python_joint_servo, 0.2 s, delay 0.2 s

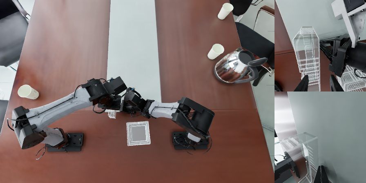R joints 60 108 47 15 -17 74, 173 52 11, 7 72 -69, -9 -68 -72, 1. L joints -57 97 82 -70 6 -51, 163 67 128, -4 -12 -99, -12 -98 13, 37. Camera 4 -40 874, 30 -2 -95, -1 -100 1
right.servo_j([1.055, 1.881, 0.818, 0.258, -0.293, 1.290])
right.gripper.move(0.001)
left.servo_j([-0.995, 1.700, 1.427, -1.215, 0.100, -0.881])
left.gripper.move(0.037)

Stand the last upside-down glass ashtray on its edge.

right.servo_j([1.012, 1.788, 0.666, 0.456, -0.373, 1.300])
right.gripper.move(0.000)
left.servo_j([-0.998, 1.698, 1.428, -1.206, 0.088, -0.894])
left.gripper.move(0.036)
